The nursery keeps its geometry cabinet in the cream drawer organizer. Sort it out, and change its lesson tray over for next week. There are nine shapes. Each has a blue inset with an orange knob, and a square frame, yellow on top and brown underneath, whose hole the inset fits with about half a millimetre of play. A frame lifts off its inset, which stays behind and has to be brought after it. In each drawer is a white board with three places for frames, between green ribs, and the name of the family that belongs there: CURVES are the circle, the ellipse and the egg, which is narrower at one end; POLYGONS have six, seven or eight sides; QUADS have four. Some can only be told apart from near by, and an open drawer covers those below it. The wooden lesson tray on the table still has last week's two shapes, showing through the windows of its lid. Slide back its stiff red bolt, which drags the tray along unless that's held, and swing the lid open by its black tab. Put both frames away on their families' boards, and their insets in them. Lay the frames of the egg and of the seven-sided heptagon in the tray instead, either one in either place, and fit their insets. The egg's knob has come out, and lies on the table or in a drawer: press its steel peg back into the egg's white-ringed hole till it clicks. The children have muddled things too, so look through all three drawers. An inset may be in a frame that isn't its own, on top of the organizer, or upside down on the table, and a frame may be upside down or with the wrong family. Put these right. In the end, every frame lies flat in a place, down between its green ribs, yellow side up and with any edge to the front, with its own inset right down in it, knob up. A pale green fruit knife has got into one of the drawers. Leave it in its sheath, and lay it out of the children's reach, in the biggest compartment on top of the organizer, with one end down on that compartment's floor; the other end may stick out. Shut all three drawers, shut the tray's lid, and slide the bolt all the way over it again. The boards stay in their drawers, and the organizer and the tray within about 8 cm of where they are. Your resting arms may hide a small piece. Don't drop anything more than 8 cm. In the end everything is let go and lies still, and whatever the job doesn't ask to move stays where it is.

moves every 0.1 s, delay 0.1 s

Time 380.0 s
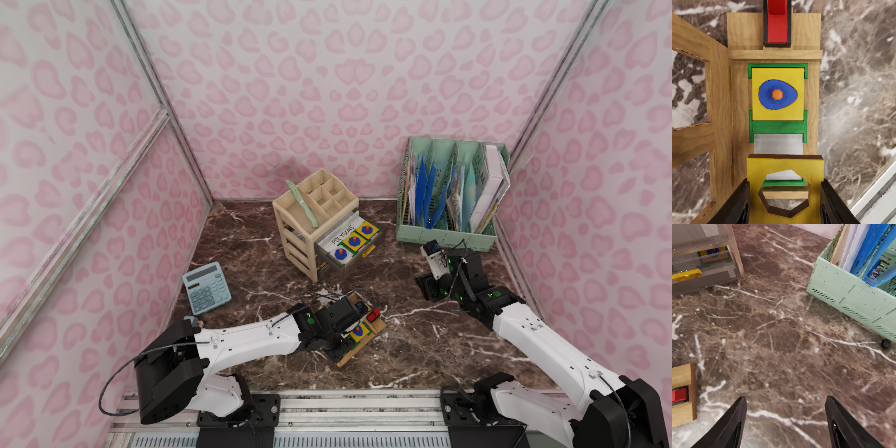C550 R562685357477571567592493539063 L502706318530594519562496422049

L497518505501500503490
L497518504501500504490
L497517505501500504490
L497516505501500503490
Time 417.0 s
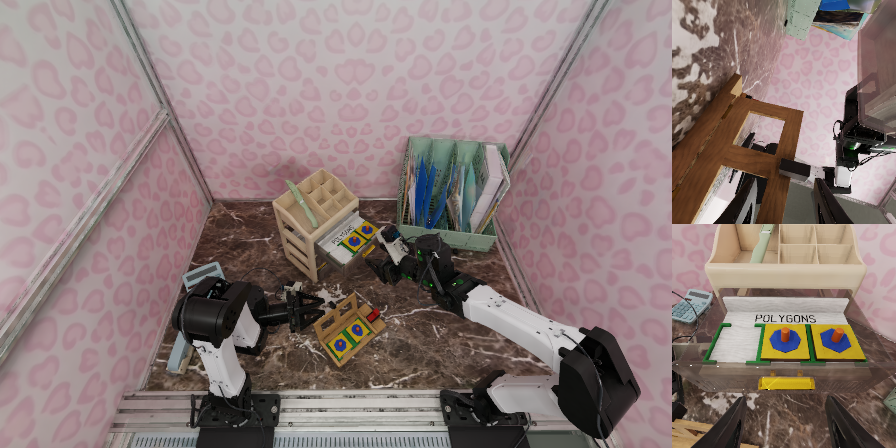C550 R524668365435541563569500572064 L489696340598508519501406534043

L502492500506500499500
L502493499506500499500
L501494500505500500500
L501496499503500500500
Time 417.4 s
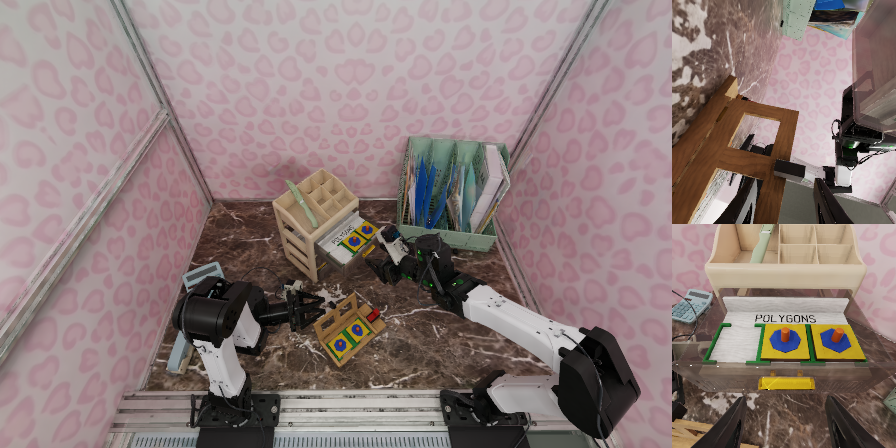C550 R524668365435541563569500572064 L490695340598506520500405531043

L500498499
L500498499
L500498499
L500498499
hold
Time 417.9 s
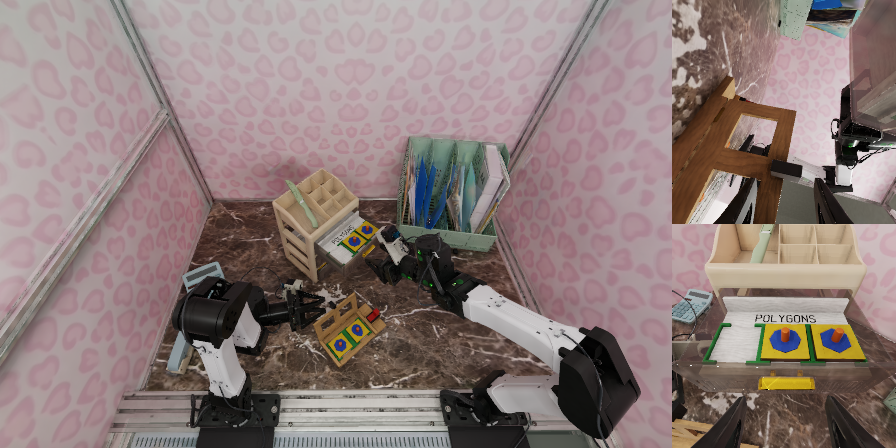C550 R524668365435541563569500572064 L490694340598506520500404529043

hold
hold
hold
hold
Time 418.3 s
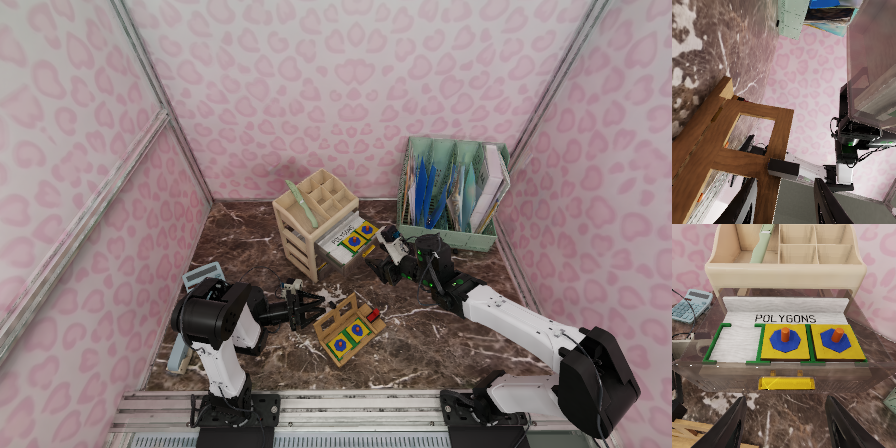C550 R524668365435541563569500572064 L490694340598506520500404528043

hold
hold
hold
hold
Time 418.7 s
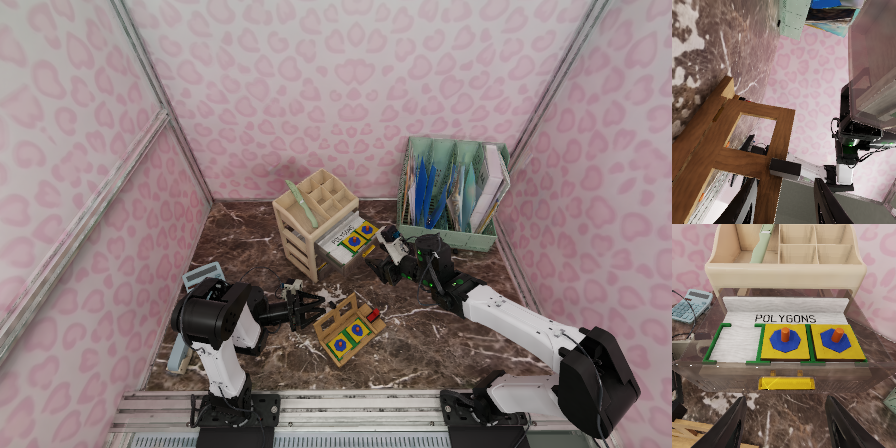C550 R524668365435541563569500572064 L490694340598506520500404529043

R493502506
R486504513
R477504523
R469502530
R466499533503501502500
R465496534505502505500
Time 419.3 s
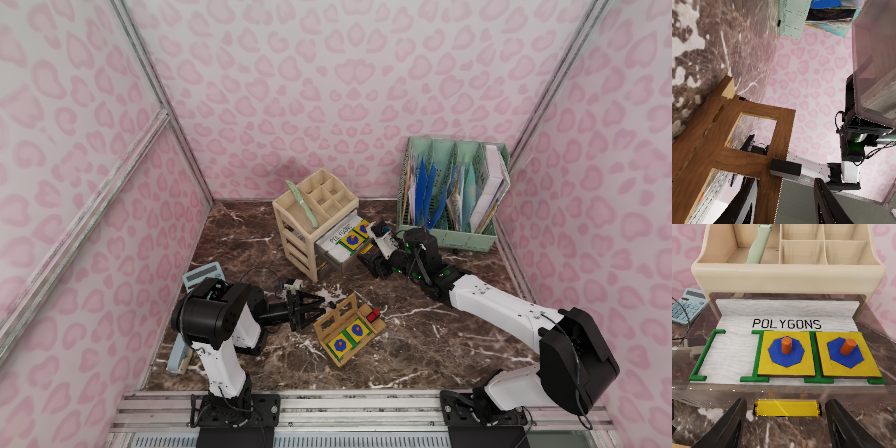C550 R517670371434543562568500573064 L490694340598506520500404529043

R465496534504502505500
R465495534503502504500
R468495532503502503500
R471495529503502502500
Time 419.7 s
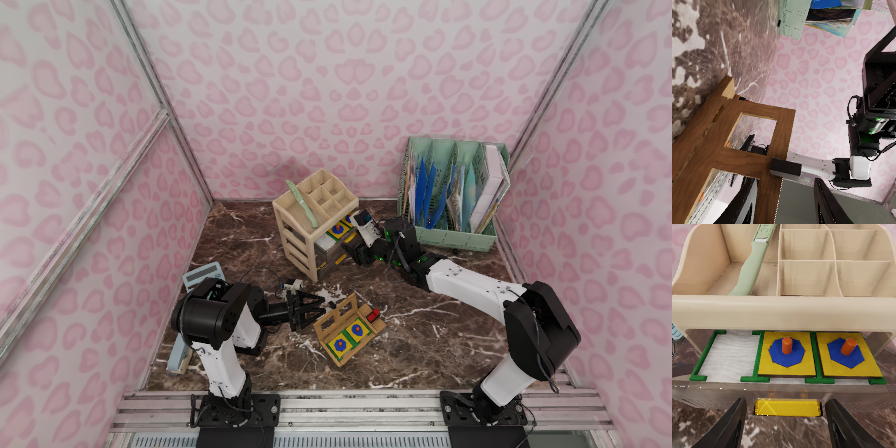C550 R507670380433541562568500573064 L490694340598506520500404529043

R478497523502502502500
R482498519
R488501513
R492504509
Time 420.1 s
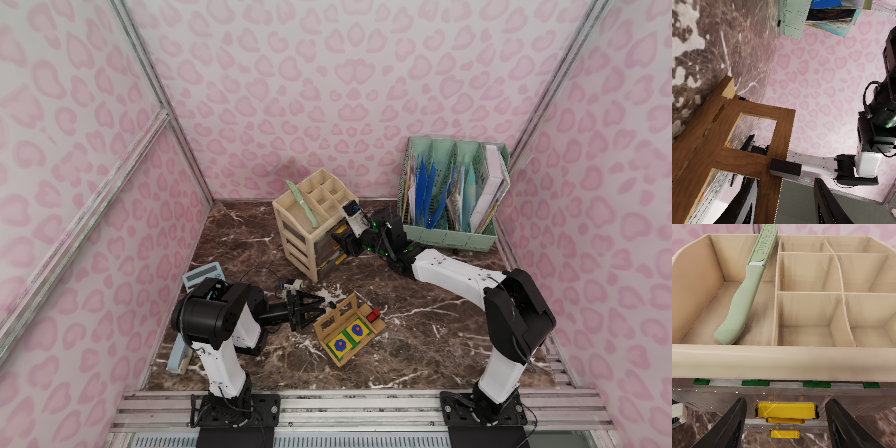C550 R500668387432538563568500573064 L490694340598506520500404529043

R495505506
R496506505
R505505498
R514505492
R517507488
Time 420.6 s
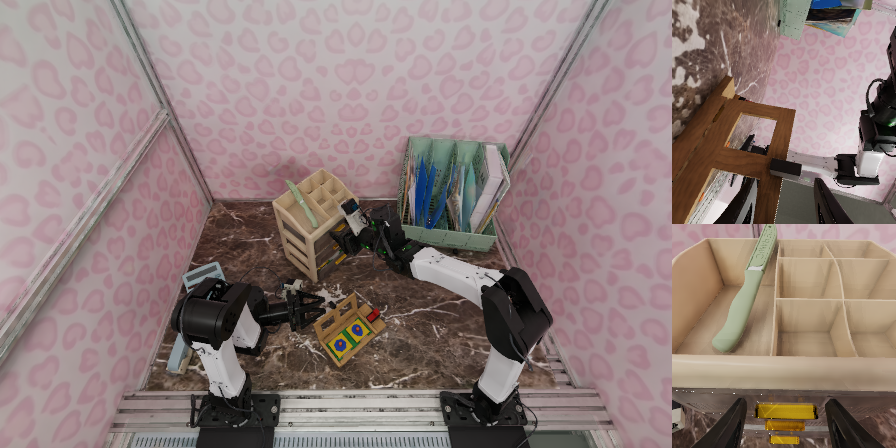C550 R500668387432538563568500573064 L490694340598506520500404529043

R518505485500502499500
R514503483499502498500
R514507480498502496500
R519515474494503493500
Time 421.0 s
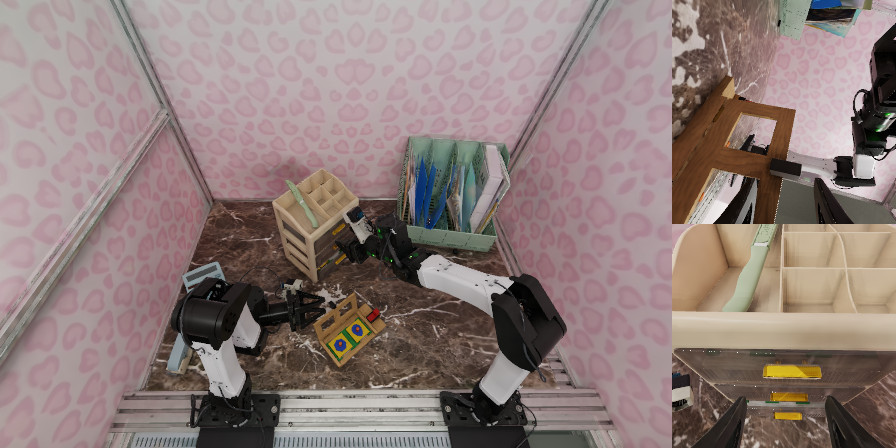C550 R504670382433541562568500573064 L490694340598506520500404529043

R524524469490504489500
R525529464488505487500
R519525473490504489500
R522525472490505488483
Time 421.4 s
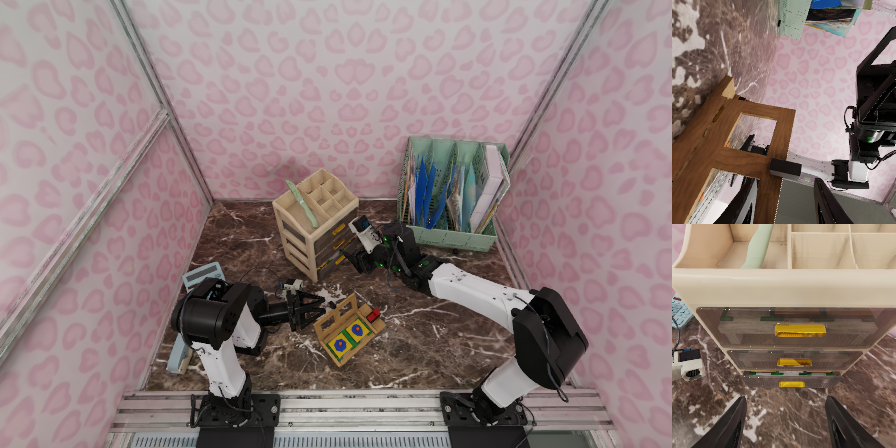C550 R509673373437549561569500572064 L490694340598506520500404529043

R526525469489506487483
R530526462487507486491
R525520469489506489500
R525523470488506488486
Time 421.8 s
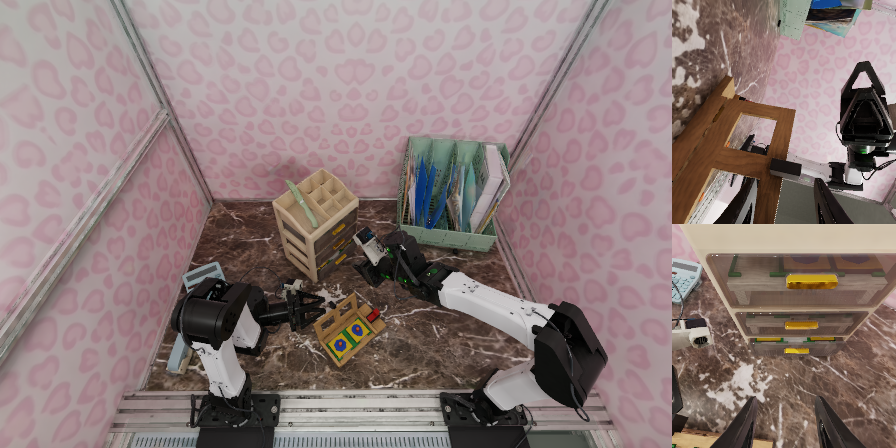C550 R515676363444559557571500570047 L490694340598506520500404529043

R526530468486507486486
R528535461484507485492
R527540461484507484500
R526544463483507484500
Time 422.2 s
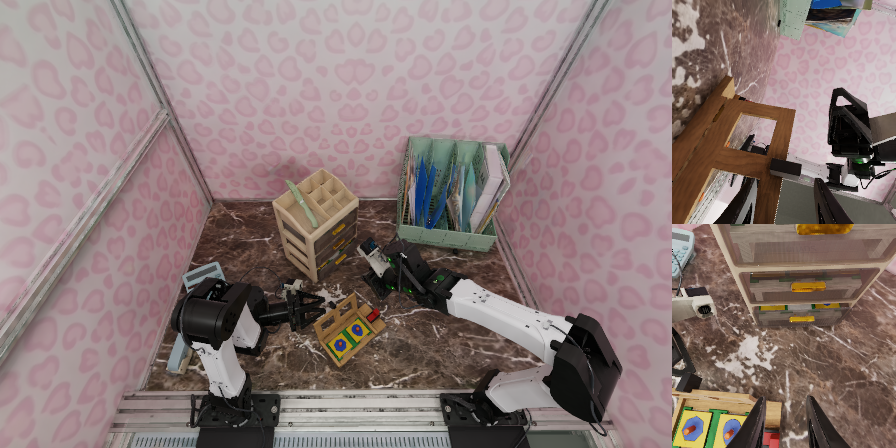C550 R520680354451570552573500568033 L490694340598506520500404529043

R524547467484507484500
R521547474486507486500
R518543481489506488500
R515539487492505490500
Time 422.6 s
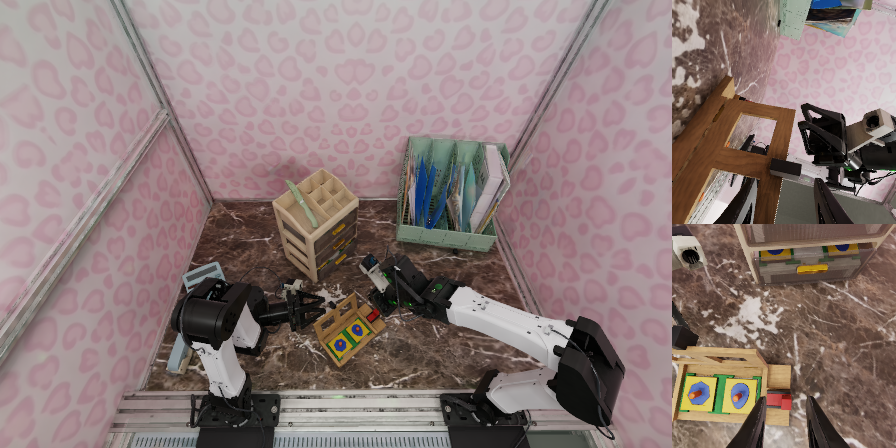C550 R523690345461581544576502565033 L490694340598506520500404529043

R512535490493504491500
R510528492495503492500
R508524495497503494500
R507523496498503495500
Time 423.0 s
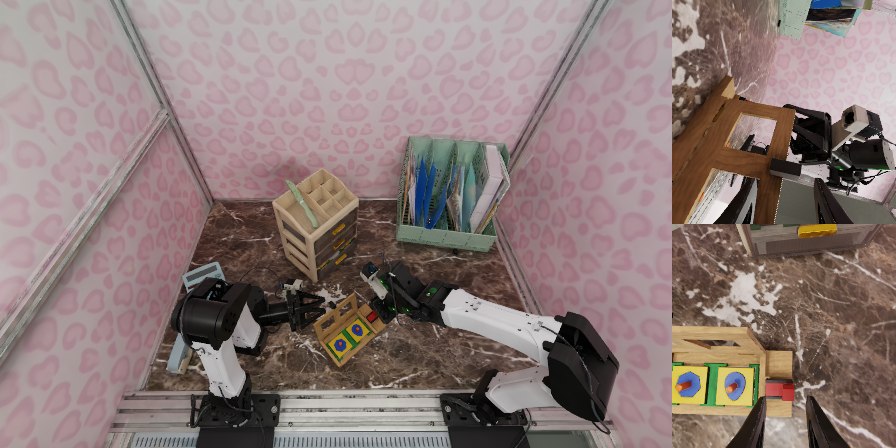C550 R525697342465585540577502564033 L490694340598506520500404529043

R507524497498502495500
R506522499499502496500
R505521500500502496500
R505520500500502497500
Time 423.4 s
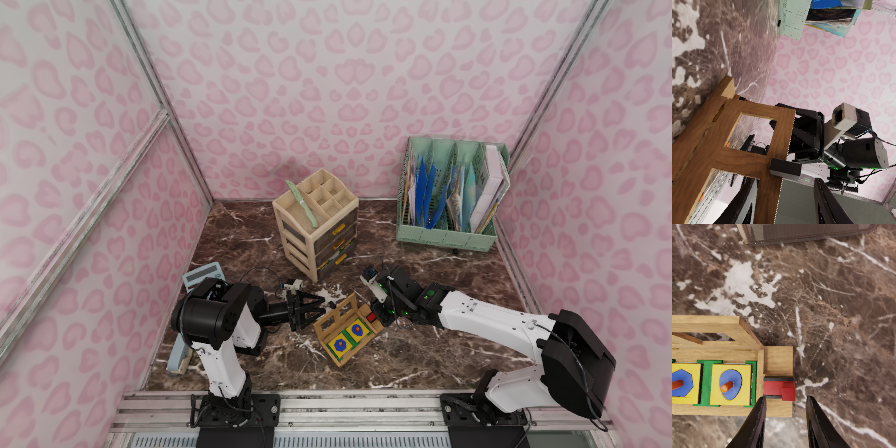C550 R526700342467586539577501563033 L490694340598506520500404529043

R504518500500502497500
R504515500499502497500
R504512500499502497500
R505512499499502496500
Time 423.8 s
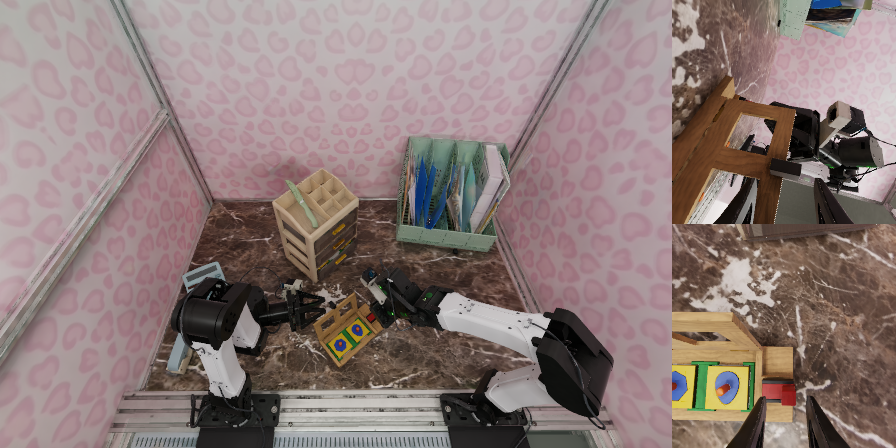C550 R526702342466586539577501563033 L490694340598506520500404529043

R505511499499502496500
R505511499499502496500
R505510499499501497500
R504507499
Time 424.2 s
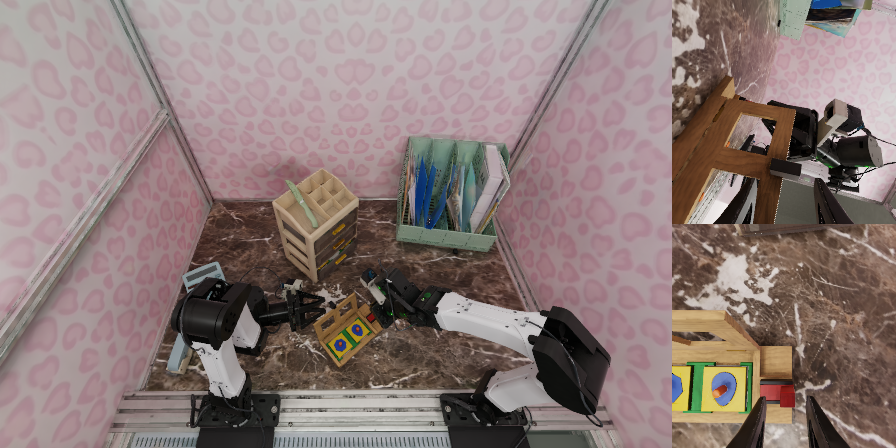C550 R526704342468587539578501563033 L490694340598506520500404529043

R503504499
hold
hold
hold
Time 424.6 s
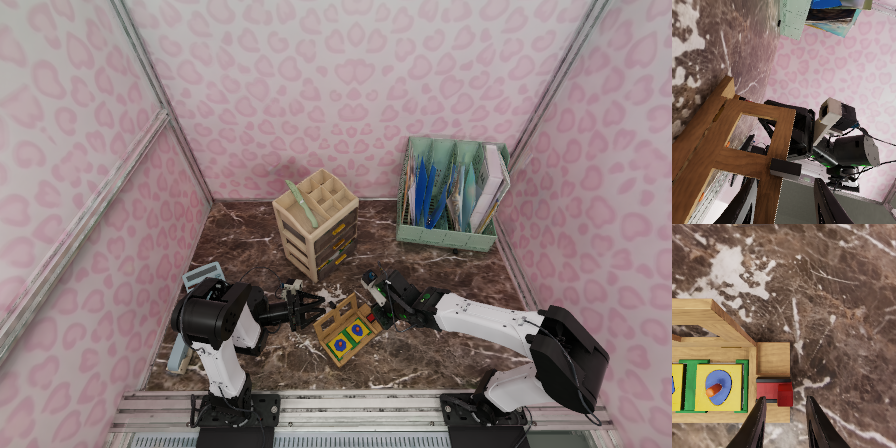C550 R527705341470587539578500562033 L490694340598506520500404529044

L508500501503500501500
L516500501506501501500
L519500502506500501500
L517500506505499501500
L511501509504497500500
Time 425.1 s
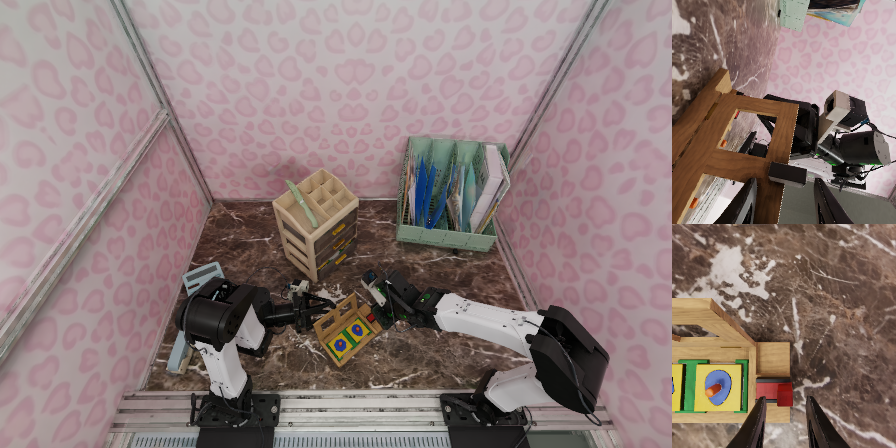C550 R527705341470587539578500562033 L495694338598506517502404527044

L508501509503497500500
L503502508502497500500
L500500507
L499499507
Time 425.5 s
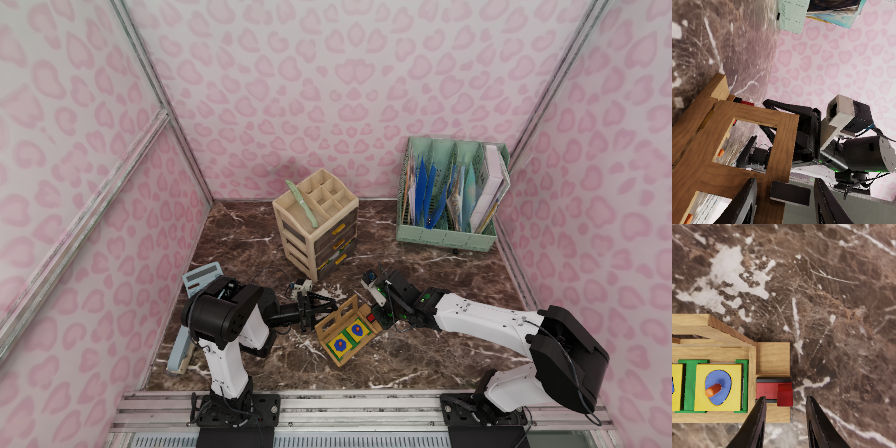C550 R527705341470587539578500562033 L497694339598507518502403525044

L499499506
L499500506
L499500505
L500500505502499500491
L500500505502500500491
L500500505502500500495
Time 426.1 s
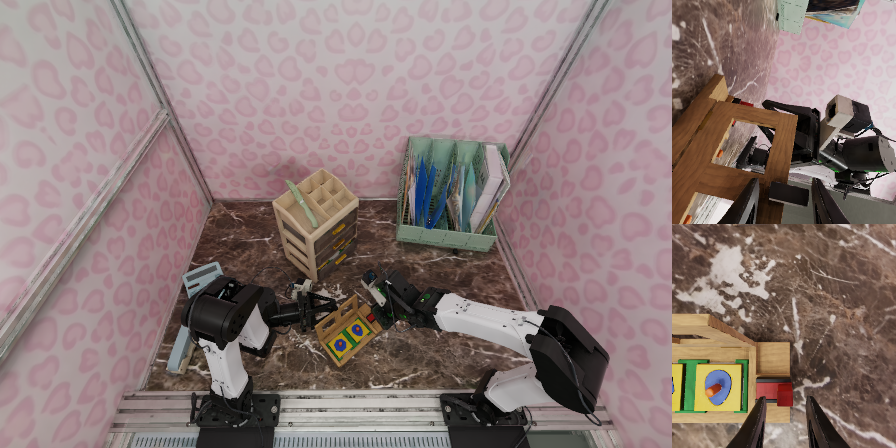C550 R527705341470587539578500562033 L497694339598506519502403525040

L499500503
L499500502
L499500500
L500500500500500500484
